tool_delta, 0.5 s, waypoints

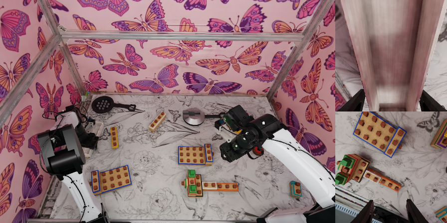R 244 672 350, -9 98 18, 87 -1 50, 48. L -382 850 473, 0 100 0, 99 0 -15, 77. Camera 879, 1 77 64, 100 -1 0

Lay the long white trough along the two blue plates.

R500500500500500500501 L500500491500500500460
